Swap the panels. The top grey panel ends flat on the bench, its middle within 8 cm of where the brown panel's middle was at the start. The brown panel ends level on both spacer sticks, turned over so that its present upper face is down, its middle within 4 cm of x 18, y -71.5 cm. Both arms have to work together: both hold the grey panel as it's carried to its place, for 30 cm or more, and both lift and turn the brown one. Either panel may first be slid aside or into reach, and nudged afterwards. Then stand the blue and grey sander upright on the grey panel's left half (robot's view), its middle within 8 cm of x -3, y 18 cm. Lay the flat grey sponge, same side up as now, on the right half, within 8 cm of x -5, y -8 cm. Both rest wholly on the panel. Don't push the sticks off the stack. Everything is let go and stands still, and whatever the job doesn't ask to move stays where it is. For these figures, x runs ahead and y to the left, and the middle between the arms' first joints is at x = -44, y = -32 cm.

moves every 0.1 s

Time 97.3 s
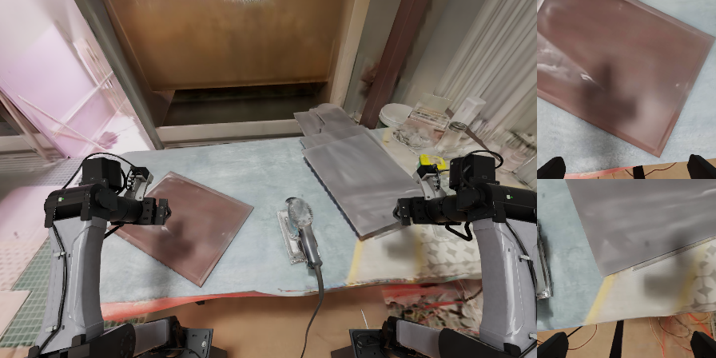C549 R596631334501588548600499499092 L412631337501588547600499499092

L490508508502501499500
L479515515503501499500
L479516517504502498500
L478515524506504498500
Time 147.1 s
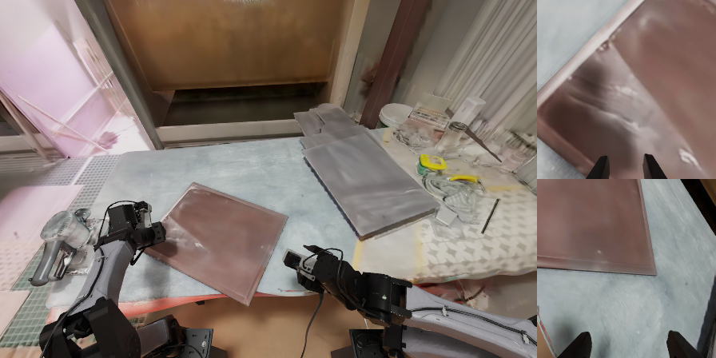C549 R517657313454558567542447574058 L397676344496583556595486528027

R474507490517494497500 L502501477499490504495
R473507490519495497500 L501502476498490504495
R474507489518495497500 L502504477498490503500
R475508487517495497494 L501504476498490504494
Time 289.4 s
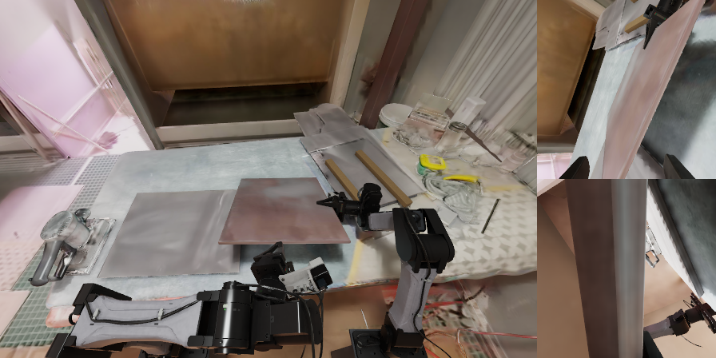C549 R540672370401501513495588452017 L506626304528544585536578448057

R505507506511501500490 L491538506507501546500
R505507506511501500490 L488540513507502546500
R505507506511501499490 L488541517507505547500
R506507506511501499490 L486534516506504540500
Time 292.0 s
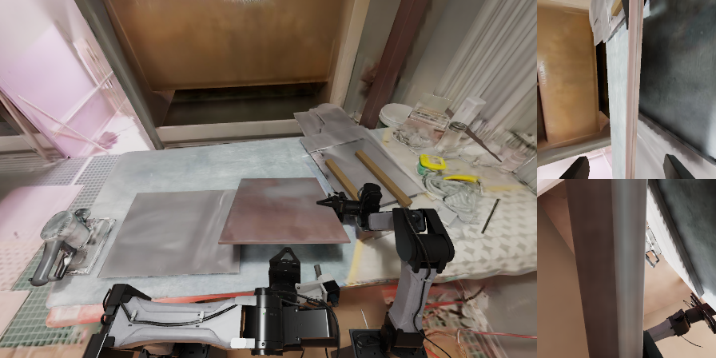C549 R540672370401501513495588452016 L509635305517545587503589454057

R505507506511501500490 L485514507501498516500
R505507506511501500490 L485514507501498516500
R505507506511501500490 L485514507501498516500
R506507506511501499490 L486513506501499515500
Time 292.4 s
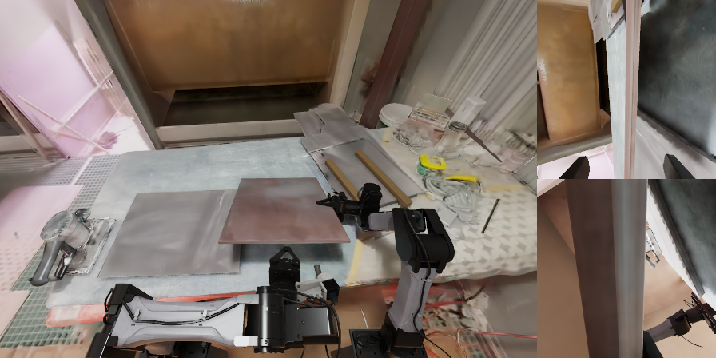C549 R540672370401501513495588452017 L508637306515545588501589454057

R506507506511501499490 L488510503501500514500
R506507506511501500490 L490506501501500510500
R506506507510501500490 L492504501501500508500
R506505507510501500490 L493503500500500507500
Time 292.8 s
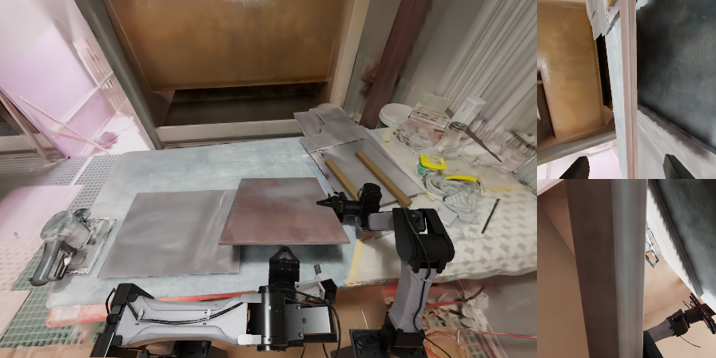C549 R540672370401501512495588453016 L507638307512545588497589455057

R505506506510501500490 L493504500500500507500
R505506506510501500490 L493503500500500507500
R505506506510501500490 L493503500500500506500
R506506506511501500490 L493502500500500506500
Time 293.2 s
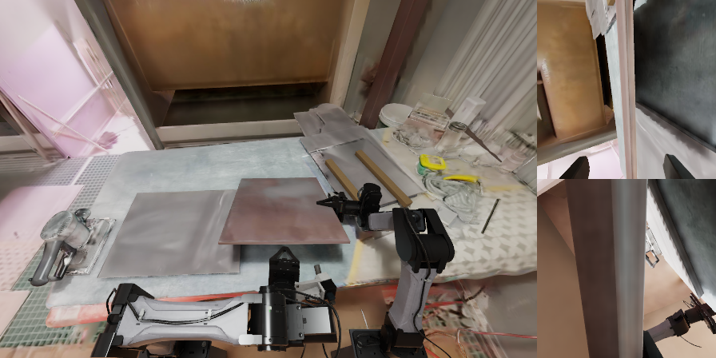C549 R540672370401501513495588453016 L507638307512545588496589455057

R506506506511501500490 L494502500500500506500
R504505505510501500490 L494502500500500506500
R505504505510501500490 L494502500500500506500
R505504505510501500490 L494502500500500505500
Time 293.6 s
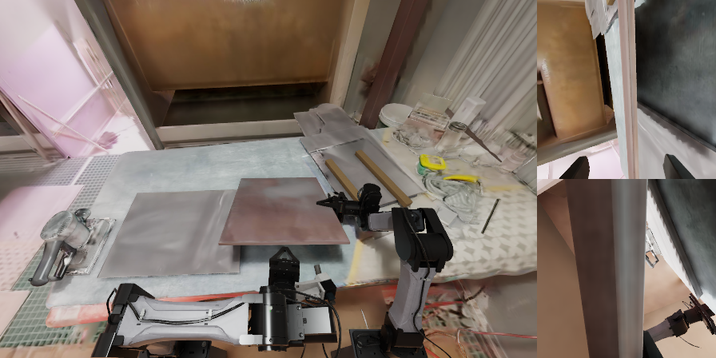C549 R540672370401501512495588453016 L507638307512545588496589455057

R505504505510501500490 L494502500500500505500
R504504505510501499490 L494502500500500505500
R505504505510501499490 L494502500500500505500
R504504505510501500490 L494501500500500505500
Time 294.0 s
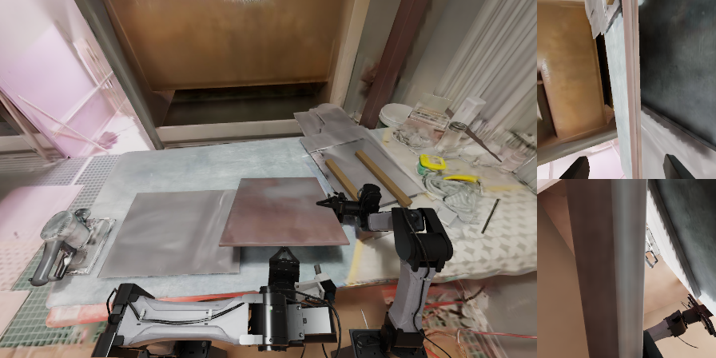C549 R540673370401501512496589454016 L506638307511545588495589455057

R505502505509501500490 L494501500500500505500
R505502505508501500490 L496501500500500504500
R505502505509501500490 L497501500
R504502505509501500490 L498500500
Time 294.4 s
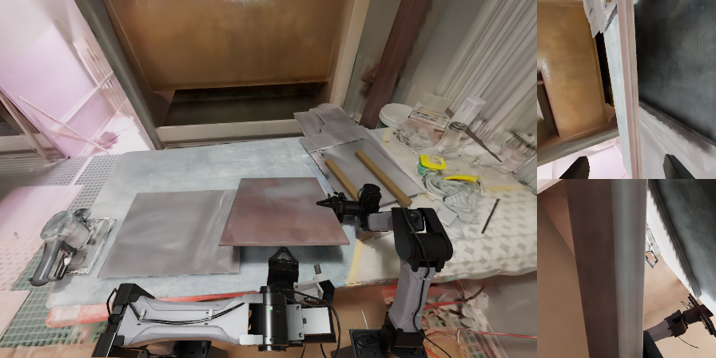C549 R540673370401501512495589454016 L506639307510546588493589455057

R505503505509501500490 L493506512499499499500
R505503505509501500490 L489512524499497497500
R504503505509501500490 L490516534499497497500
R505503505509501500490 L499508533499500493500
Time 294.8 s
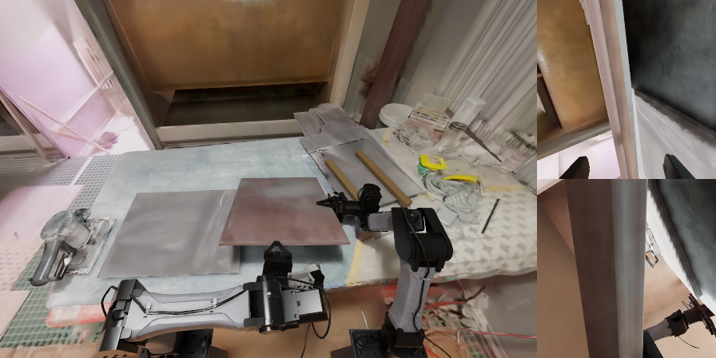C549 R540673370401501512495588454016 L501646315502546589490589455057

R505503505509501500490 L507500521498503491500
R504503505509501499490 L512499516498505491500
R505503505509501499490 L513498514498505491500
R505503505509501500490 L510500515498504492500
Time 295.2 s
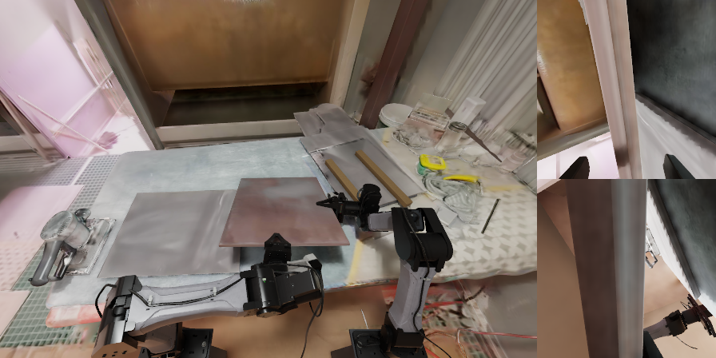C549 R540673370401501512496589455016 L501648322502546589490588454057

R504502505508501500490 L509497511499504492500
R504501506508501500490 L510496508499504492500
R505502505509501500490 L510496506499504492500
R505502505509501500490 L509495507499503492500
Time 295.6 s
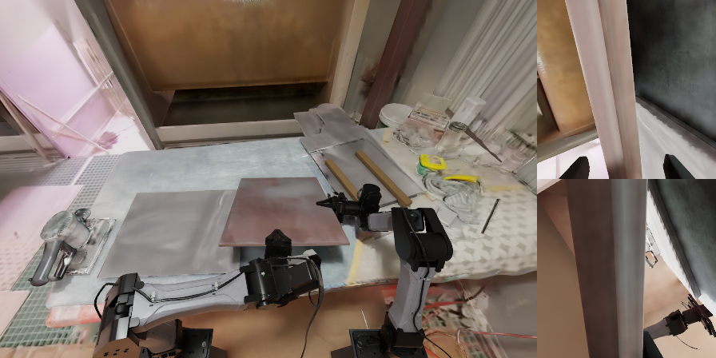C549 R540673370401501512495589454016 L502650326503546589490588454057

R504502505509501500490 L508496507499503492500
R505502505509501500490 L508497507499503493500
R505502505509501500490 L508498507498503493500
R504502505509501500490 L508497505498503493500
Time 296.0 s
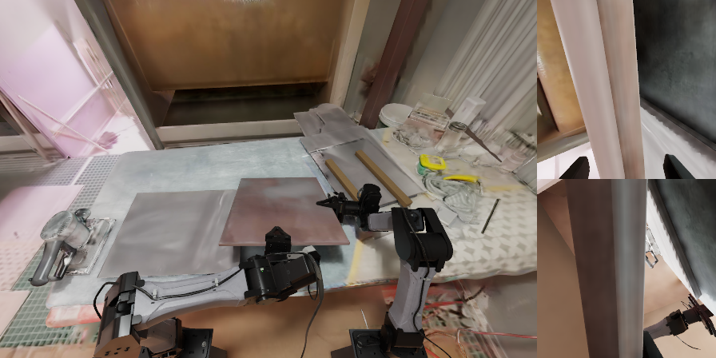C549 R540673370401501512495589454016 L502650328503546589491588454057

R505502505509501500490 L508496502498503493460
R505502505509501500490 L509496500499504493460
R505503505509501500490 L508496499499504494463
R504503504510501499490 L509493500500503493482
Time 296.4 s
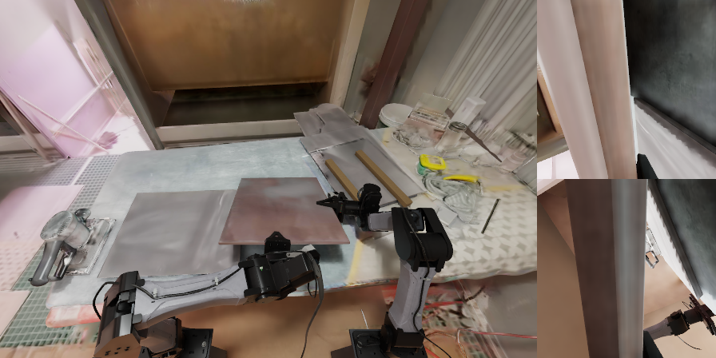C549 R540672370401501513495588453016 L502651329503547588492588454017

R504504504510501499490 L509493499499503494484
R504504504510501499490 L509493499499504495484
R504504504510501500490 L508493499499504496484
R504503504510501500490 L508493499500504496490
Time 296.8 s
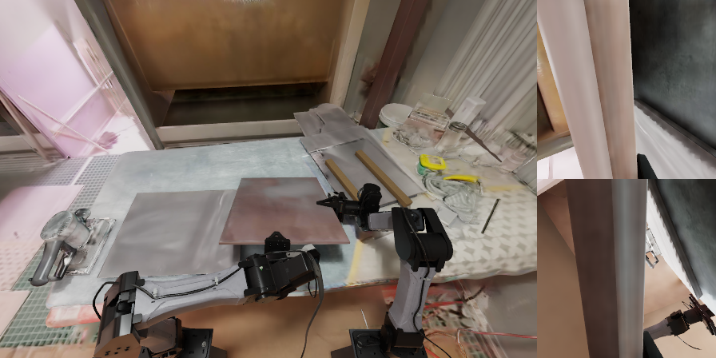C549 R540673370401501513495588453016 L502651329504547588494588453017

R504503504510501500490 L508493499500504496490
R504504503510501499490 L508493499499504496490
R504504503510501499490 L508493498499504497490
R504504503510501499490 L508493498499504497490
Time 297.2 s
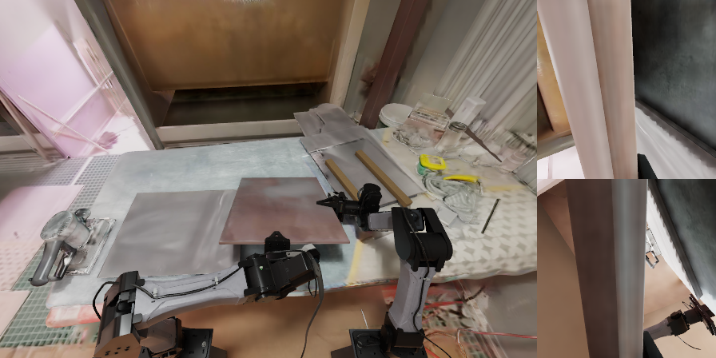C549 R540673370401501513495588453016 L502651329504547588494588453017

R504504503510501499490 L508493498500505497490
R504504503510501499490 L508493498500505497490
R503503503509501500490 L508493498500505497490
R504503503509501500490 L508492498500505497490
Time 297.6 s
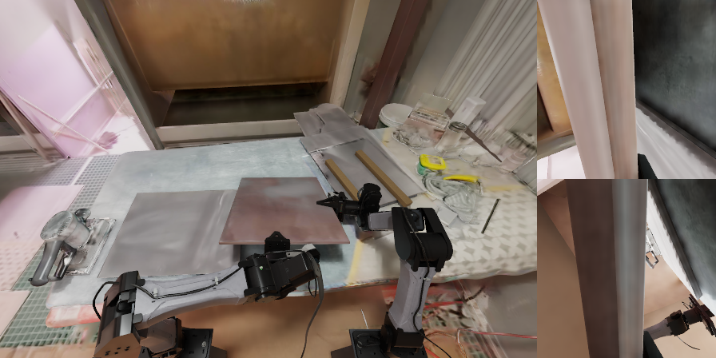C549 R540673370401501513495588454016 L502651329504547588495588453017

R503503503509501500490 L508493498500505497490
R503503503509501500490 L508493498499504497490
R503503502510500499490 L507493498499504498490
R503504502510500499490 L507494498499504498490
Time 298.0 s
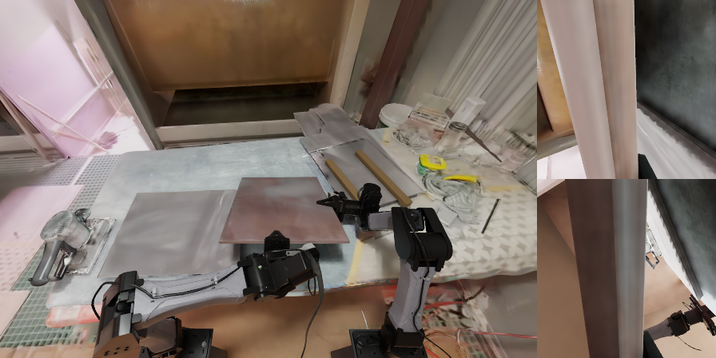C549 R540673371401501513495588453016 L502651330504547588495588453017

R503504502510500499490 L507494498499504498490
R503504502509501500490 L507494498499504498490
R503503501509501500490 L506494498500504498490
R503503501510501500490 L507493497500504498490
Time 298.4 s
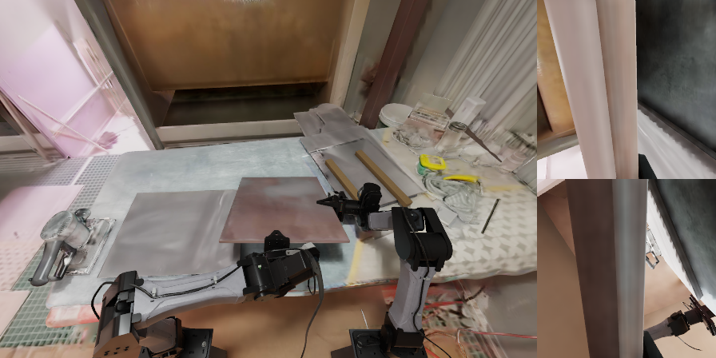C549 R540672371401501513495588453016 L502651330504547588496588453017

R503504501510500500490 L506494497499503498490
R503504501510500500490 L506495497499503498490
R503504501510500499490 L507495497499504498490
R504494501515501499490 L505490495505503498490
R504485501520501498490 L503486494512502497490
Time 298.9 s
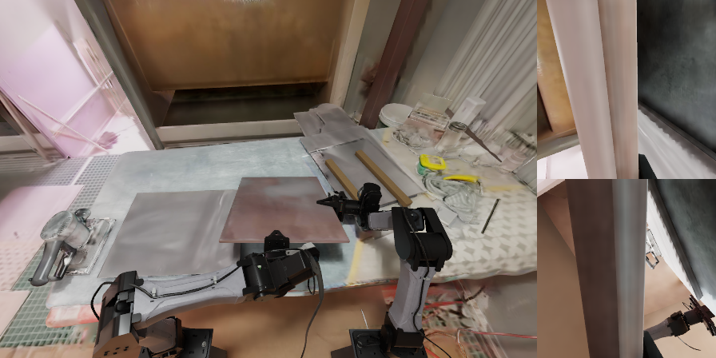C549 R540673371401501513495589454016 L502652330505546589496589454016

R504476501524502497490 L500481493517501496490
R504465502528503496490 L498474493522499496490
R505455503531504496490 L496464494525498495490
R505447505535504496490 L494458493527496495490
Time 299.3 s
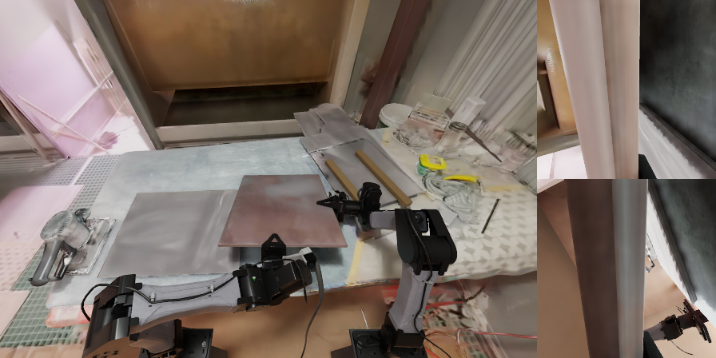C549 R541672370401504515498591459016 L500654329508537593500593463016

R505441506537503496490 L492451493528493494490
R506438506539503496490 L490447494528491492490
R505446507535502497490 L491449495523491493490
R504456507531501498490 L491451496519491494490
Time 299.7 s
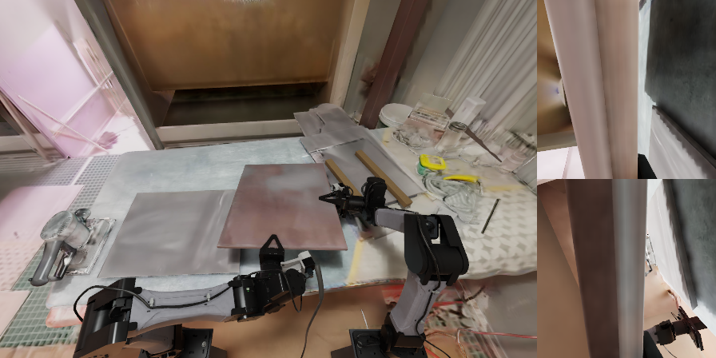C549 R541663370402505517500596471016 L500652328510524597502597476017

R503464507528501498490 L491454497515491494490
R502470507526501498490 L490457497514491494490
R502471506525501498490 L490457497513491494490
R502471507525501498490 L490457497513491494490
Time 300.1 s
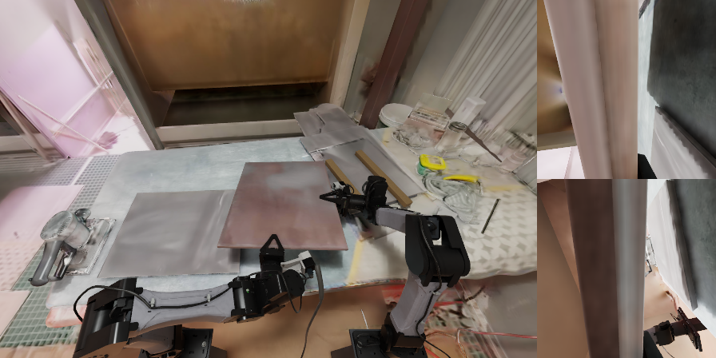C549 R542662370402505517500596472016 L500652328510522597502597478017

R502471507525501498490 L491456497513491494490
R502471507525501498490 L491456497513491494490
R502471507525501499490 L490456497512491495490
R503471507525501499490 L490456497512491495490
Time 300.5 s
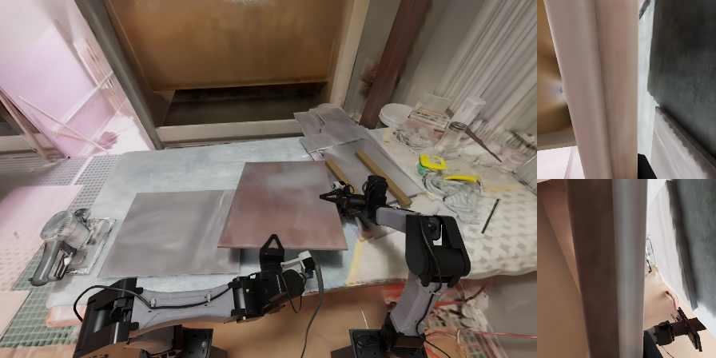C549 R542662370402505517500596472016 L500652328510522597503598478017

R503472507525501499490 L490456497512491495490
R513464509529507498490 L496454503514498494490
R524457511533514498490 L501453510516505493490
R535449511536519498490 L504450517519510493490
R544443511539523497490 L507447522520513493490
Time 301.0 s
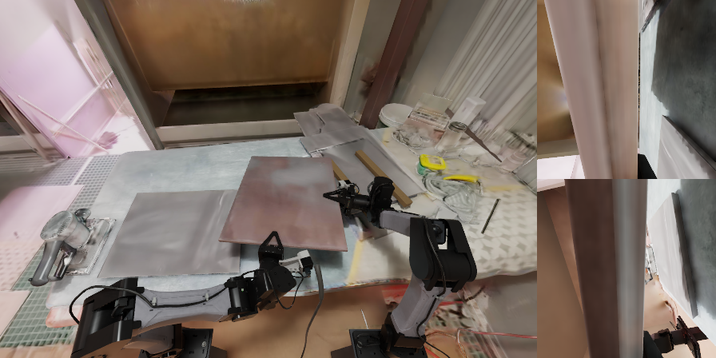C549 R546659370403504525499597478016 L501652331518516597502599483017

R549437513542525496490 L509446527522513493490
R551433513544527495490 L509447530523513493490
R557434512546529493490 L512451536524514494490
R561436512547530492490 L515454541524515494490
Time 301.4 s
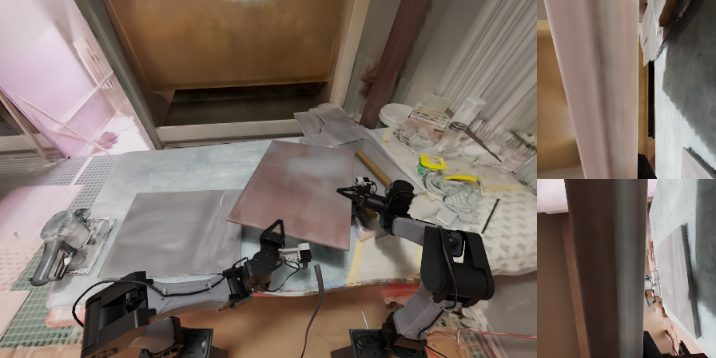C549 R558653371410502543497599487016 L506649340536507593501600492017

R565439512547532491490 L520455545524516494490
R567439512547533490490 L524452547525517494490
R569436512547533488490 L529447549526517494490
R569431511548533487490 L531442549528517494490
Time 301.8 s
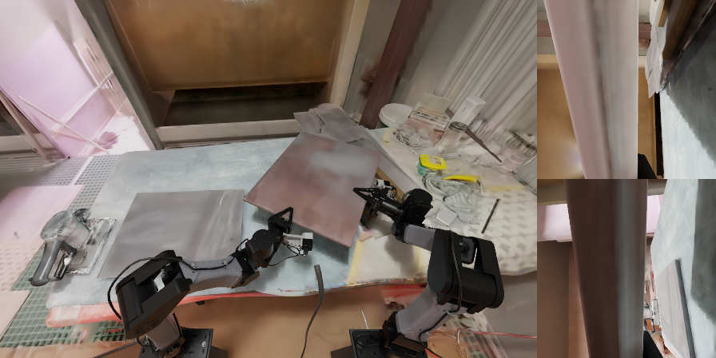C549 R573654373421501561496600492016 L516653354555503584501600496017

R565427511548532485490 L530438548529516493490
R561425510548532484490 L529435547530515493490
R557426510547532482490 L527432548531514492490
R553427510547532481490 L526430548532514491490
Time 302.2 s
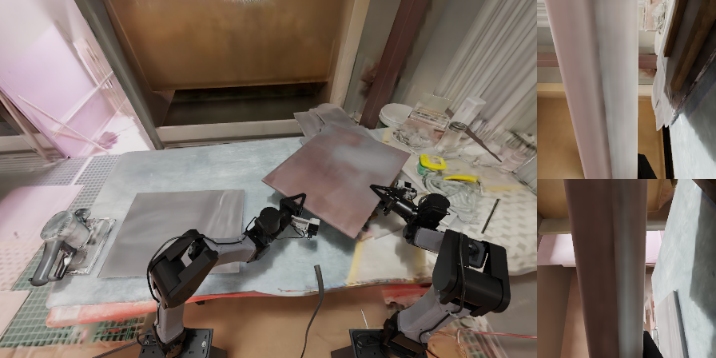C549 R589653376434500576497600498016 L529653369570498571503600500017

R549430511545531481490 L525428548533513491490
R545433512544530481490 L523426548533513491490
R542437513542529481490 L521425546534511490490
R540440514541529480490 L519425545535510490490
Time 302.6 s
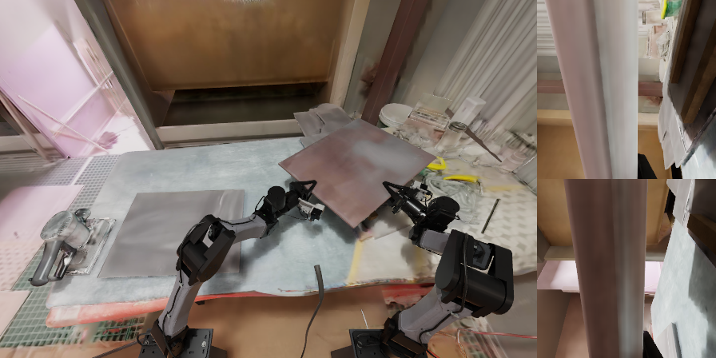C549 R601653379451499587499600501016 L541655384583495556505600502017

R534441512540525480490 L513424535535506489490
R528439510540522479490 L507421526535503488490
R524435508540519478490 L503414519537500487490
R523428507542518477490 L503408517539500486490
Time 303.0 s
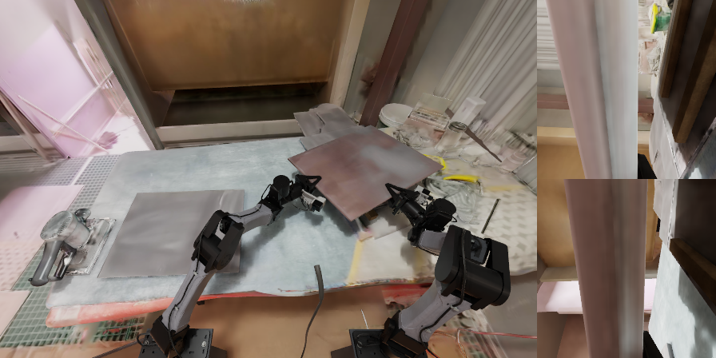C549 R606660383461503592497600496016 L547661394589498546504600497017

R524433507543518476490 L503412516541499485490
R525438507544517475490 L504417515542498484490
R522444506544516474490 L501422510543496484490
R520448505544514474490 L498425506543495484490
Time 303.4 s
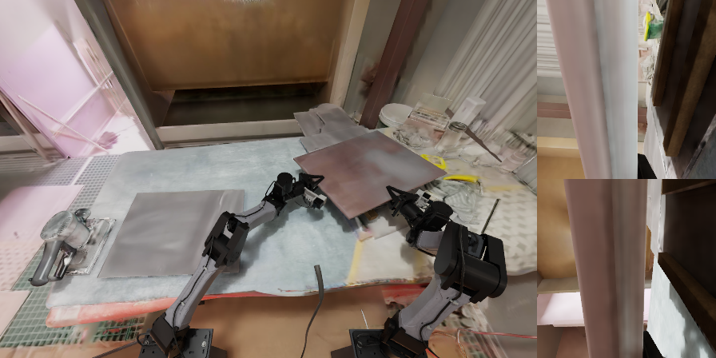C549 R610666384467505594497600493016 L551668399591499541504600494017

R516450504545512475490 L493425502543493484490
R515453504545512475490 L492425501544493485490
R515457504543511475490 L491428500544492485490
R515465504540511475490 L491433500543492486490
